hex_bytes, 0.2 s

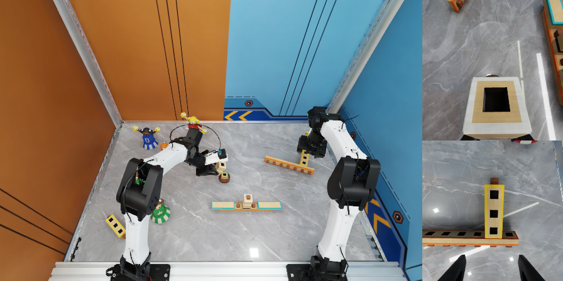R 428 769 568, 13 98 14, 93 -7 -37, 61. L 22 803 506, 67 74 3, 2 2 -100, 31. Camera 883, 0 77 64, 100 0 0

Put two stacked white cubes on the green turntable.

8008008008008008005747EE7EE8297D29C180CFFF
